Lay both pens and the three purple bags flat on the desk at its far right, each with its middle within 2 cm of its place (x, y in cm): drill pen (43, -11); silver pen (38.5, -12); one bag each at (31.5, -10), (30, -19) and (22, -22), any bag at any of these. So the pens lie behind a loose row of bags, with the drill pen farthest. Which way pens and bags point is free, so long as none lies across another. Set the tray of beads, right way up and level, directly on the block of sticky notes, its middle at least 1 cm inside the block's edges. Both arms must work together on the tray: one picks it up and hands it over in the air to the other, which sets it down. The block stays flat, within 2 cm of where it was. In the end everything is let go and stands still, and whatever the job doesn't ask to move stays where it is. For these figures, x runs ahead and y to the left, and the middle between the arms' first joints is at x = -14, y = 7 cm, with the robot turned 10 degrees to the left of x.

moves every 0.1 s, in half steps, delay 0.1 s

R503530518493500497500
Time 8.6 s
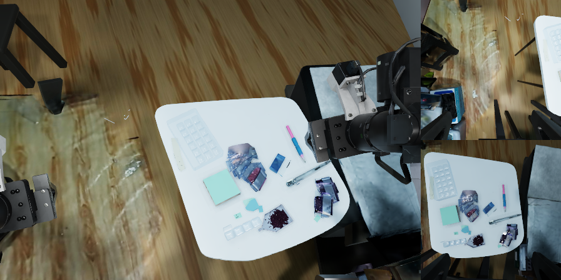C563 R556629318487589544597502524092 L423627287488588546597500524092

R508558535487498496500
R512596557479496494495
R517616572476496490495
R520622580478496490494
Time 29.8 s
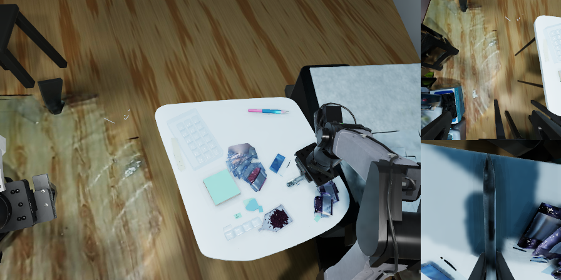C563 R566705326497600504548505412011 L423627287488588546597500524092

R498500502500500500495
R498488502500500500507
R498476502
R500450502
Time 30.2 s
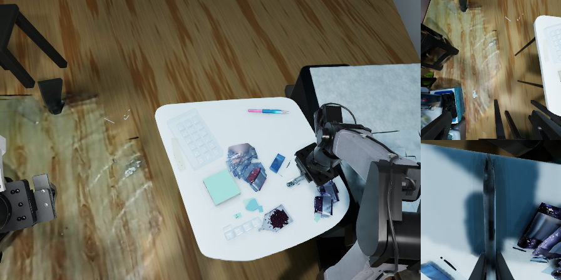C563 R566705326497600504548505412011 L423627287488588546597500524092

R500422502
R500426500
R499440494
R498456488
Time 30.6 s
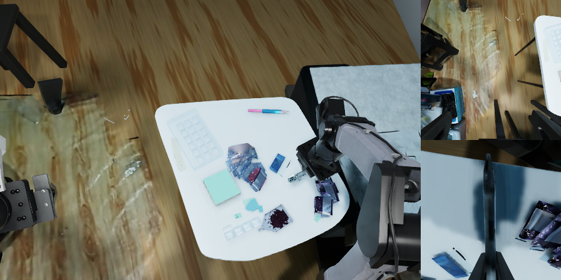C563 R566701328497600504548505412011 L423627287488588546597500524092

R498464488
R499468496
R500478500
R500490500
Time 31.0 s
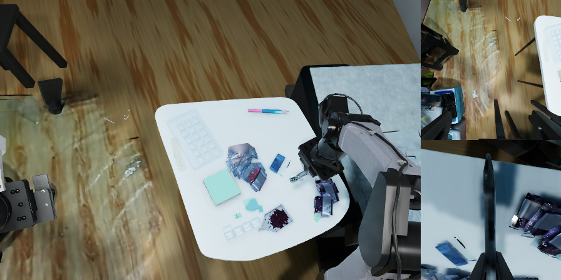C563 R566696326497600504548505412011 L423627287488588546597500524092

hold
hold
hold
hold
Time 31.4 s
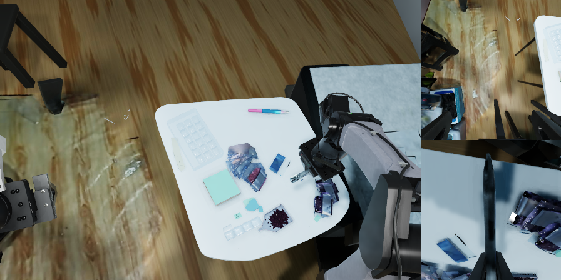C563 R566695326497600503548504412011 L423627287488588546597500524092

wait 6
R486494527502510500500
R473488552502520500500
R454492583500534500500
R441508592492546501500
R437524590486556502500
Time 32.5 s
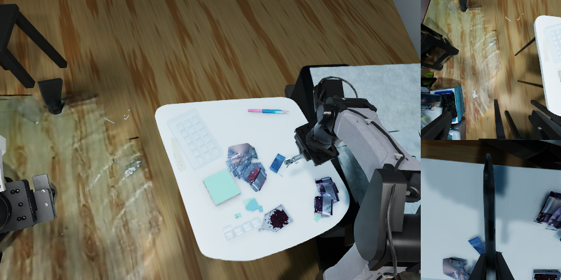C563 R561690338497599510540511409011 L423627287488588546597500524092

R437526590484562503500
R437526590486564500500
R437526590484566501500
R447544568484552499500
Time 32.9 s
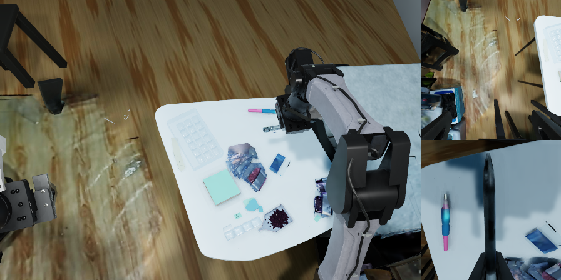C563 R550690359497599512515512402011 L423627287488588546597500524092

R460560548481538497500
R481578509477522496500
R493586493479514496500
R500578480481508495500
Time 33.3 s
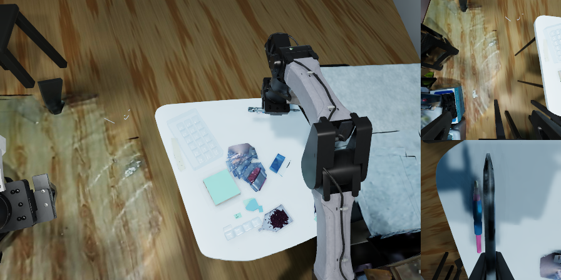C563 R543694372497599512498512401011 L423627287488588546597500524092

R502568479485506497500
R503562481487502496500
R502564479487502496500
R501562482489502498500
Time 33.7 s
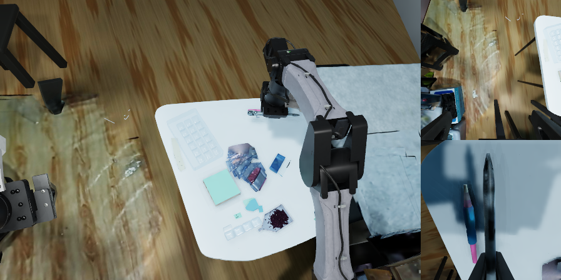C563 R543697371498600509496509400011 L423627287488588546597500524092

R501560484489502498500
R500554488491500497500
R500548490491500497500
R500548490491500497500
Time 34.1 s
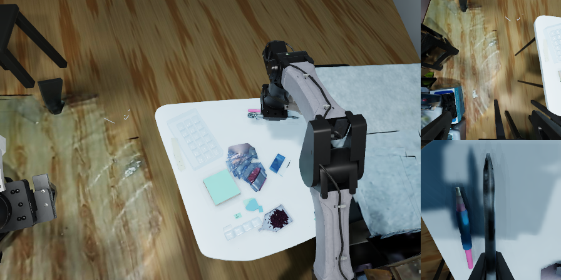C563 R543699370498600508496507400011 L423627287488588546597500524092

R500548490491500497500
R500544490491500497500
R500532490494500499500
R499514496
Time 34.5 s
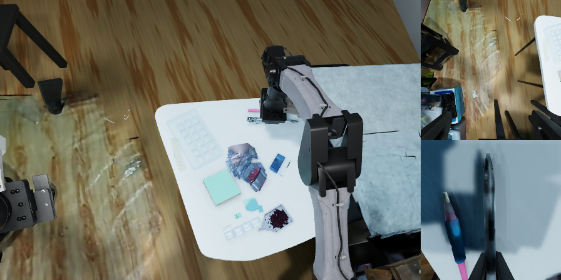C563 R543704369499600504496504400011 L423627287488588546597500524092

hold
hold
hold
R498498500502500500514
R498498500502500500512
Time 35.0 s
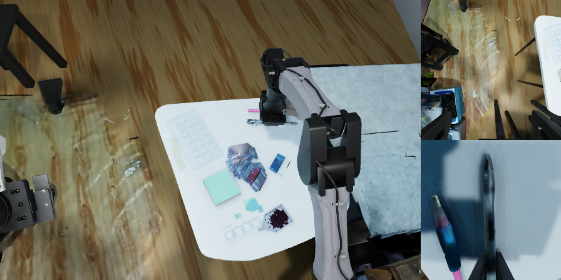C563 R543705369499600504496504400013 L423627287488588546597500524092

R498498498500500500507
R498500490
R498500490
R498500490
R498494490496500501510
R498490490496500501510
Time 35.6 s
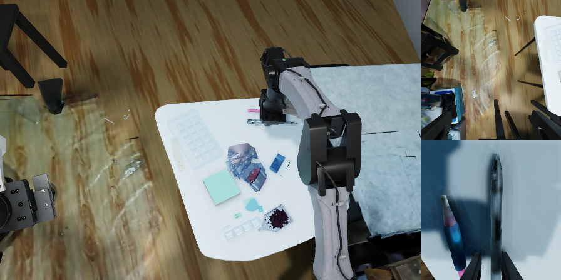C563 R543705370500600506496506400025 L423627287488588546597500524092

R498480488496500501506
R498470488
R498456488
R498442490
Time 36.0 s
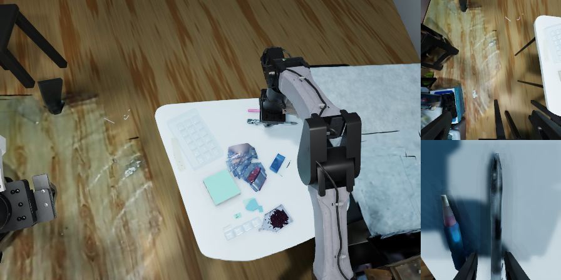C563 R543705369500600505496505400032 L423627287488588546597500524092

R500422500509500503500
R501412506519500505500
R513408483517498505500
R523400468519496505500
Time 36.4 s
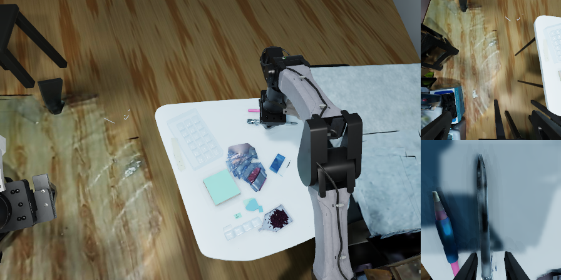C563 R543702366500600502496502400032 L423627287488588546597500524092

R539410446517468503506
R552428428515440503506
R568450411513414502514
R573466406513400504511
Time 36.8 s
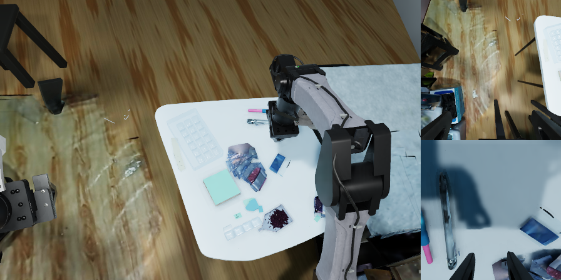C563 R548695350500600500511500401040 L423627287488588546597500524092

R568472405513388506516
R565476407515382505511
R563478410516380507511
R565480407515378505506
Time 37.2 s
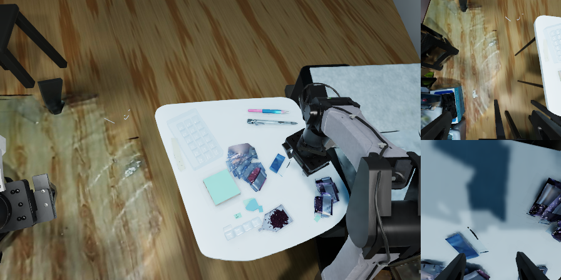C563 R561696327500600495557496418059 L423627287488588546597500524092

R562482414515382505500
R558484417513386504500
R548486439515402503500
R543486456514416502500
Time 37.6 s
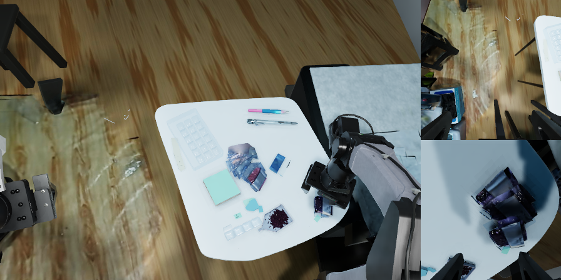C563 R571696306499600493590498456063 L423627287488588546597500524092

R528484489514442502500
R518482511516462499500
R512480524516478499500
R510482525516488497500
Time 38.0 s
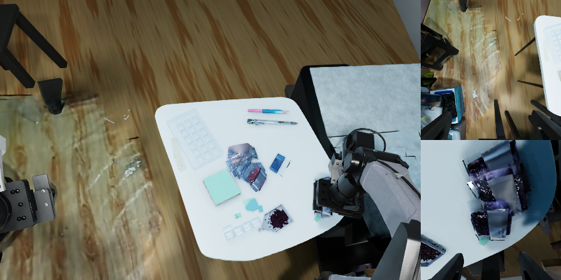C563 R574697300498600493598500481063 L423627287488588546597500524092

R510480525514492498500
R510480523514496498500
R510482521512498498500
R507486519510500498500
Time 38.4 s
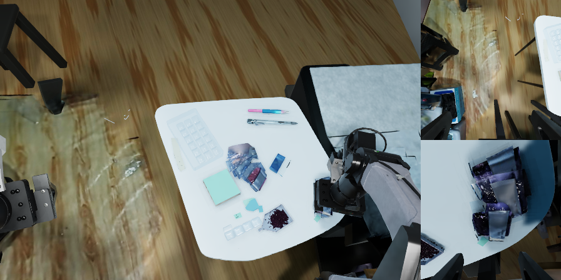C563 R575696301499600495599500485063 L423627287488588546597500524092

R505490515508500499500
R502492514
R502492512
R502494510
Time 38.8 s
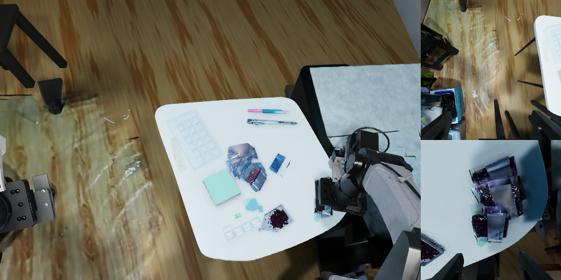C563 R575695302500600498599500486063 L423627287488588546597500524092

R501496506
hold
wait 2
R500516498
R499534496
